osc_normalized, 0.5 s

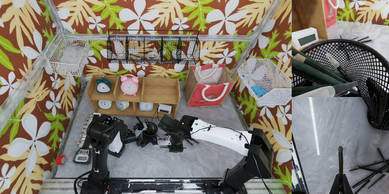R 175 -43 100, 3 10 -100, 100 1 3, 5. L 282 66 47, 34 -92 -19, -94 -35 1, 83. Camera -124 97 872, 64 -1 -77, 0 -100 1

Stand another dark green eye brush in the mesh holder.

[0.165, 0.158, 0.309, 0.507, -0.118, -0.199, 1.00, 0.000, 0.000, 0.000, 0.000, 0.000, 0.000, -0.65]
